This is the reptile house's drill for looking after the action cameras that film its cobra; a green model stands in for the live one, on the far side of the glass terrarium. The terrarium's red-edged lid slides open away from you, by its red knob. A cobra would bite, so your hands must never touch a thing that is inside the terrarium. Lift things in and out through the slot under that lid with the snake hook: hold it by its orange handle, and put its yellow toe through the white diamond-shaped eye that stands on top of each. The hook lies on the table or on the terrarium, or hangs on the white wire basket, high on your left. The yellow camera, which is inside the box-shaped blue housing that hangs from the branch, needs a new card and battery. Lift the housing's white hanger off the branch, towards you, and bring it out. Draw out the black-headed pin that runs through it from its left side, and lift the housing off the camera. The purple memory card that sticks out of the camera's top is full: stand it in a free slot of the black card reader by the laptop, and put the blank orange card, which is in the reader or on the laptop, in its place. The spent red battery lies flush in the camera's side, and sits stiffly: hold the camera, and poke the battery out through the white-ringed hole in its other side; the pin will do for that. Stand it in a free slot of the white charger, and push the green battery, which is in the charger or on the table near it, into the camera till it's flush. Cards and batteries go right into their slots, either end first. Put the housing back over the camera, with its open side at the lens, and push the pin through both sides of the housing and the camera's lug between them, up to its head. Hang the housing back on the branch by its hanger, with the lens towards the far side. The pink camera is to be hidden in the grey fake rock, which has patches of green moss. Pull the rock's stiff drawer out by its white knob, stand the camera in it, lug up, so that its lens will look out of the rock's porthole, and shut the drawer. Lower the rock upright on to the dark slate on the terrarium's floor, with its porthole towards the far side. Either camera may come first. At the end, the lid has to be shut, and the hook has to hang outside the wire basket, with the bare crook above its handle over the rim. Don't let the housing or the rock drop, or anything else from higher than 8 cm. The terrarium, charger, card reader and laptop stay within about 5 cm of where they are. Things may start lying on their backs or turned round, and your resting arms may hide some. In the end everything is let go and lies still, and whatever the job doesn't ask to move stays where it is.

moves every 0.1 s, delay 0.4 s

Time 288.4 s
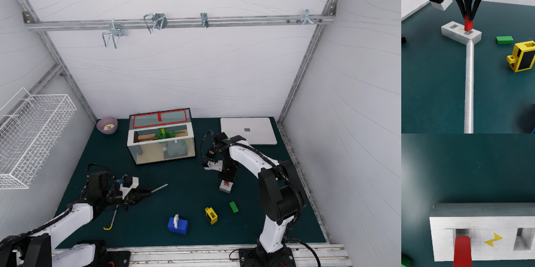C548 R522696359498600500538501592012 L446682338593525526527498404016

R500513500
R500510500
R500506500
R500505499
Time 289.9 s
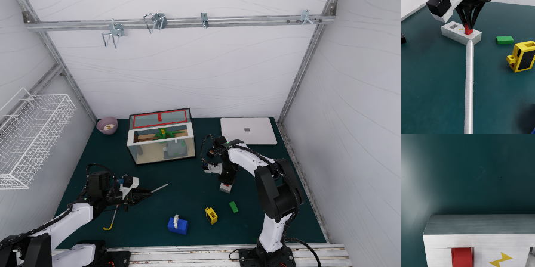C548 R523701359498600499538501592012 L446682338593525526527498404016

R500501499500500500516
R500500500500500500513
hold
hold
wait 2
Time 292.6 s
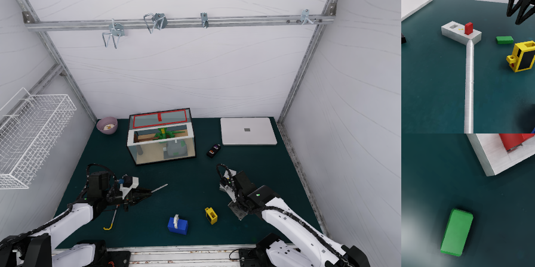C548 R531695331486592536578487562035 L446682338593525526527498404016

R504498493507512509500
R504498495506510508500
R506500495505510506500
R506499495505509506500
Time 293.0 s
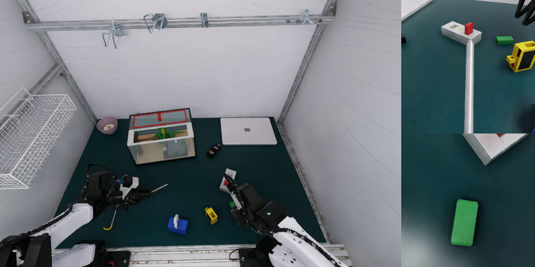C548 R532695327480587546586493550035 L446682338593525526527498404016

R505498495505508506500
R505499497505509506500
R505499499504507504500
R504498502503506502500
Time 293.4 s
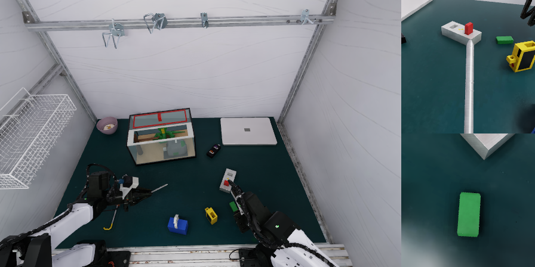C548 R533695324477583551590498544035 L446682338593525526527498404016

R504497504503505501500
R502496505504504501500
R501496505504503501500
R501496505504502501500
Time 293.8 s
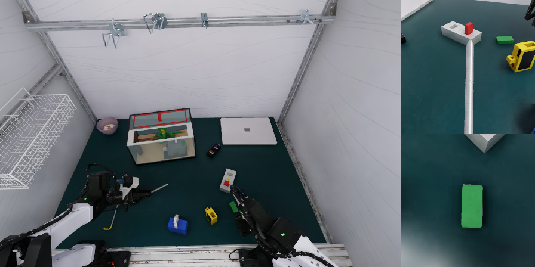C548 R533695321475581553591502541035 L446682338593525526527498404016

R501496505504502501500
R501496505504502501500
R501496505504502501500
R501496505504502501500
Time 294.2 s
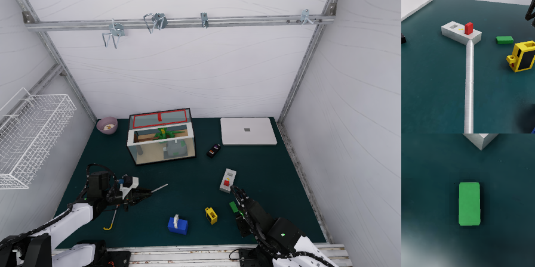C548 R534695321476581553592502538035 L446682338593525526527498404016

R501496505504502501500
R501496505504502501500
R501496505504502501500
R499504513504502501500
R496512521504501501500
R495511519504500501500
R490509519504497502500
R486505520505495504500
R487506520505496503500
R488507517504496503500
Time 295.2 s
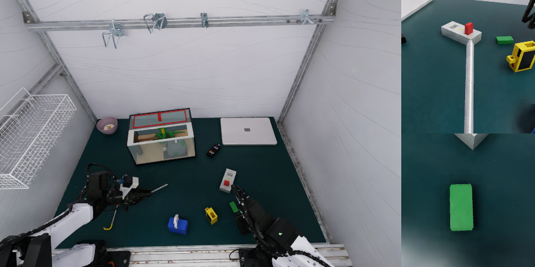C548 R535699323479582554594501535035 L446682338593525526527498404016

R488504515505496503500
R490502513505497504500
R491499511505497503500
R492499509505498503500
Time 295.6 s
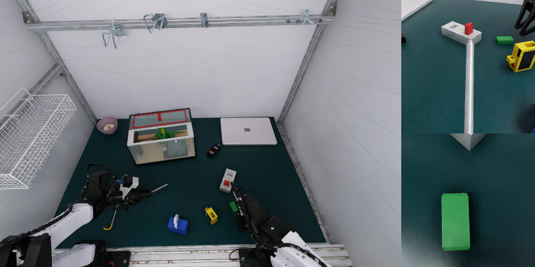C548 R534704327479582553593501535035 L446682338593525526527498404016

R493501508504498502500
R494504507503498502500
R495505507503499502500
R495501507503498502500
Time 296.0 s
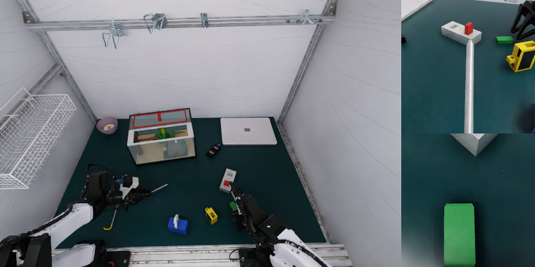C548 R533706329478581554593501537035 L446682338593525526527498404016

R494498507503498502500
R494495507503498502500
R495496506503498502500
R495495505503498502500
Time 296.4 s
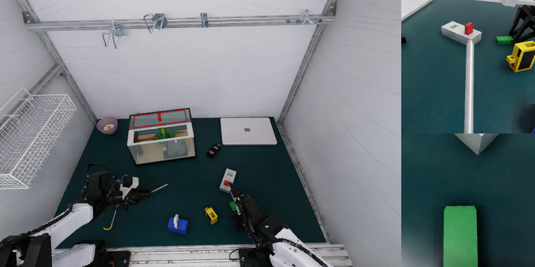C548 R532709329477581554593501537035 L446682338593525526527498404016

R496495505503499502500
R496495505503499502500
R496496505503499502500
R496496505503499502500
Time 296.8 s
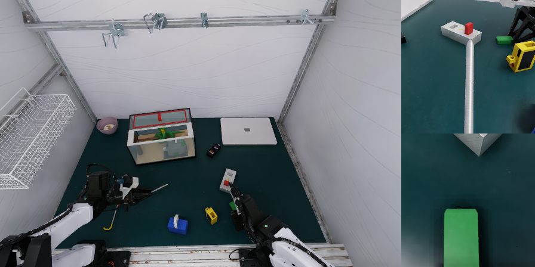C548 R532709330477581554593501537035 L446682338593525526527498404016

R496495505503499502500
R496496504503499502500
R496496504503499502500
R496496504503499502500
R497496504503499501500
R497496504503499501500
R497496504
R498497504
R498497504
R498497504
R498497503
R498497503
R498497503
R498497503
R498497503
R498497503
R498497503
R498498503
R499498503
R499499502
hold
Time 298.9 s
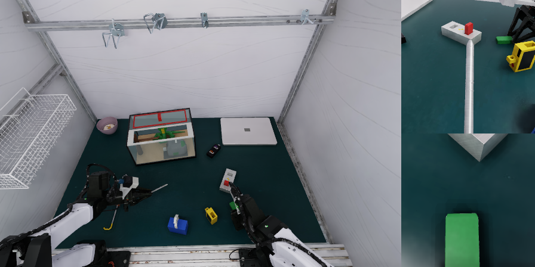C548 R532708330476580556593502537035 L446682338593525526527498404016

hold
hold
hold
R500500500500500500492
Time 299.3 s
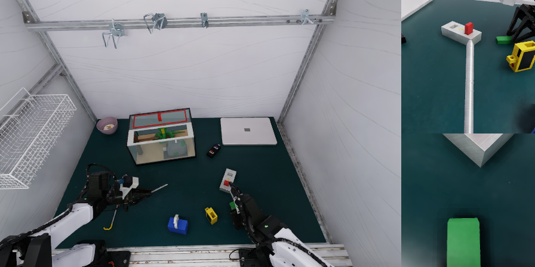C548 R531708331476579557593502537035 L446682338593525526527498404016

R501501500499499500492
R500501500499499500484
R500500499499499500484
R499500499499500500485
R499500499499500500487
R500500499499500500492
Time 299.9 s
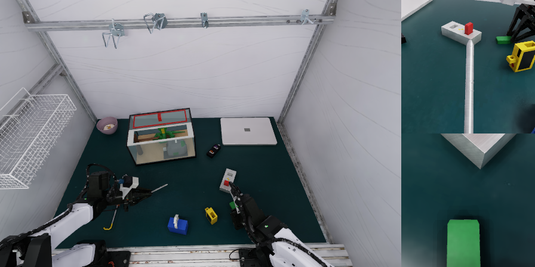C548 R531708331476579557593501538026 L446682338593525526527498404016

R500500499499500500492
R500489499499500501492
R501478499
R500465499
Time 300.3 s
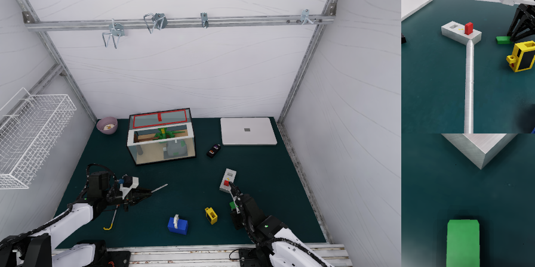C548 R531708331476579557592501538021 L446682338593525526527498404016

R499455500
R498457497495502502490
R498462493489503503490
R496475490482505505490
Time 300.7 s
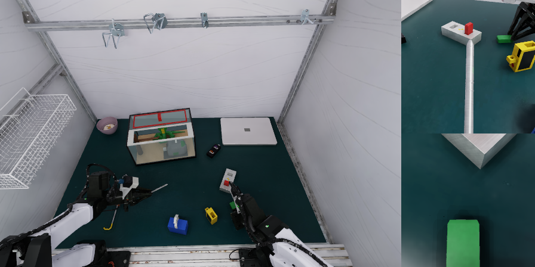C548 R531705331475578557592501538021 L446682338593525526527498404016

R493485488476508507490
R491493486474509509490
R489493485473510511490
R488490486474512512490
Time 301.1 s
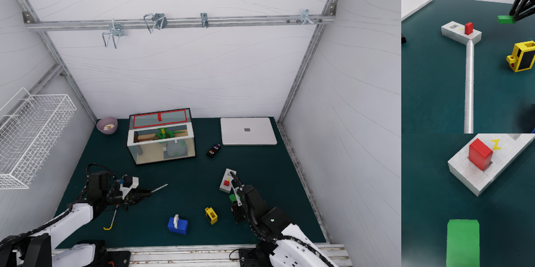C548 R530691333474578557593503538021 L446682338593525526527498404016

R487488487474512512490
R486488487474513512490
R486488486474513512490
R487488485474514511490
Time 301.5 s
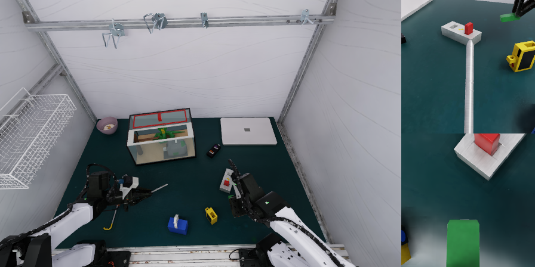C548 R528689331473588539595516528021 L446682338593525526527498404016

R487486486474515511490
R487486486473515510490
R487487486473515509490
R487486485473516509490
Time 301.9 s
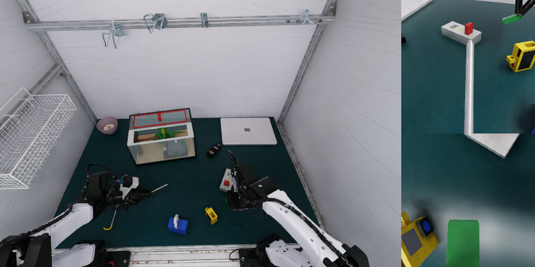C548 R524687331469593521595529511021 L446682338593525526527498404016

R488486485473516509490
R488485485472517508490
R488485485472517508490
R487484485472517508490
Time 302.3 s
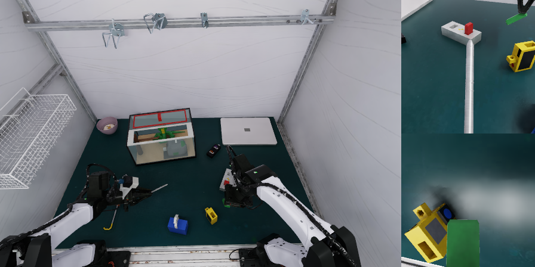C548 R521685330464593505593536492021 L446682338593525526527498404016

R488484485472517507490
R487483486471517507490
R487482486471518507490
R487482486471518506490
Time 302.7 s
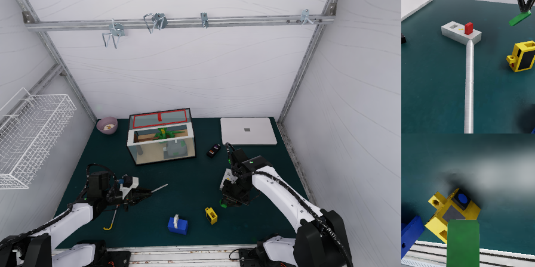C548 R518684329458590491588538470021 L446682338593525526527498404016

R488481486470518506490
R488480487470518506490
R488480488469519506490
R487480487469519505490
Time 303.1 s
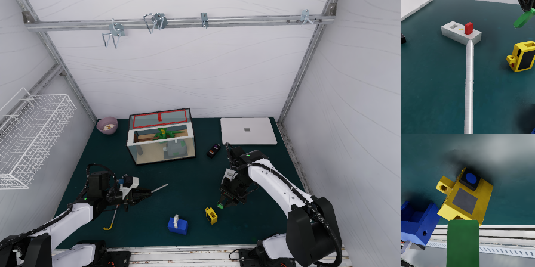C548 R515683327451584478580533450021 L446682338593525526527498404016

R487479488469518505490
R488483489471517505490
R489488490473516504490
R492493491479512503490
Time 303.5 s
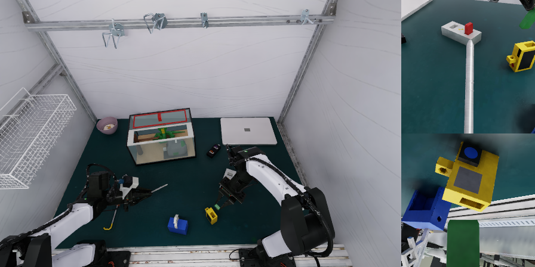C548 R512681326445577469571525435021 L446682338593525526527498404016

R495498491483509502490
R498501492487506502490
R498502494489505502490
R498502495490505502490
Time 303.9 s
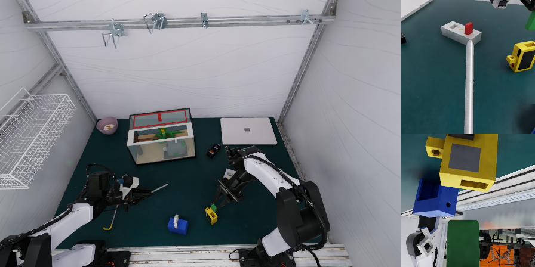C548 R509680324437568462560511421021 L446682338593525526527498404016

R499502495491504502490
R499500495491504502490
R499497495491504501490
R499495495492504501490
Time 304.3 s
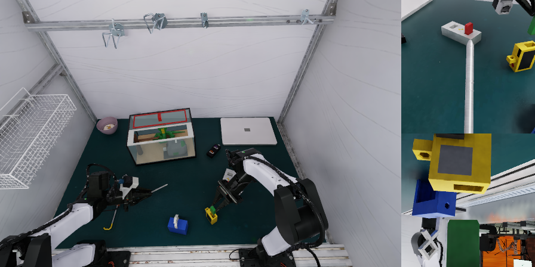C548 R508682323436565460558507419021 L446682338593525526527498404016

R499494494491504501490
R499494493491503501490
R500494493491503501490
R500494493491503501490
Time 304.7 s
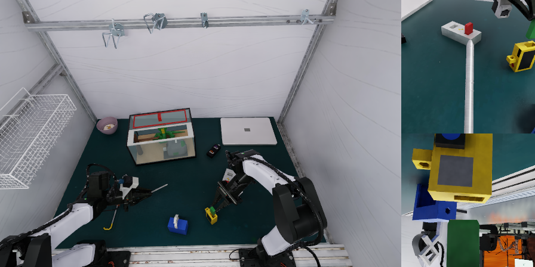C548 R508684324435565460557507418021 L446682338593525526527498404016

R500494493491503501490
R500494493491503501490
R500494493491503501490
R500494493492503501490
R500495493493502501490
R500496494495501500490
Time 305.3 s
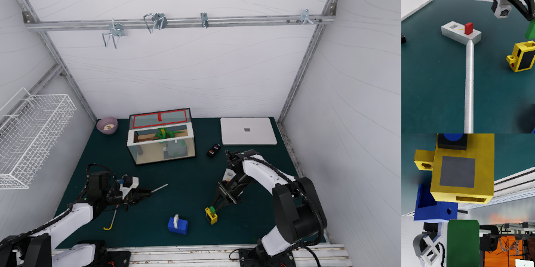C548 R508684324435565461557507418021 L446682338593525526527498404016

R501497495496501500490
R501498496497501500490
R501498496497501500490
R501498497497501499490
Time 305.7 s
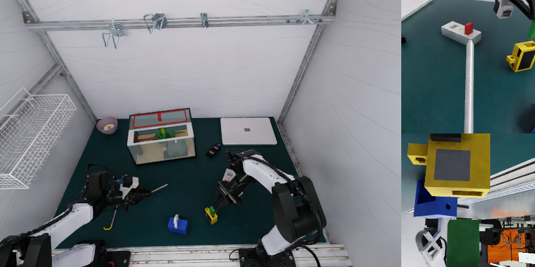C548 R508683323433562459555504417021 L446682338593525526527498404016

R501498497
R501498497
R501498497
R501498497
R501498497
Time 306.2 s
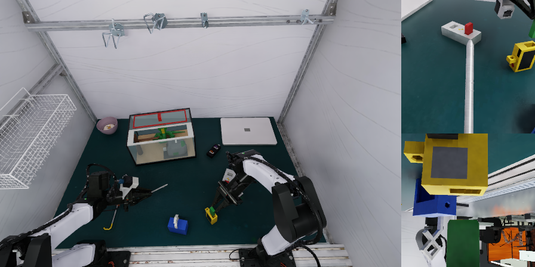C548 R508683323433562459555504416021 L446682338593525526527498404016

R500499498
R500499498
hold
hold
R501503501
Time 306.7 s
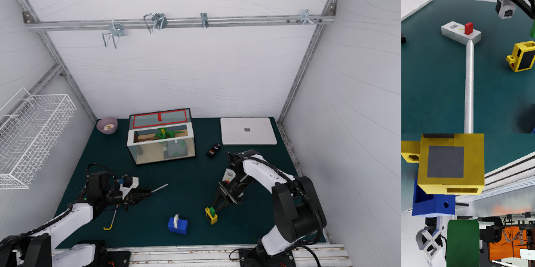C548 R508683322433562458554502416021 L446682338593525526527498404016

R501506503
R502508504500501499490
R502511504
R501512503
R500513504
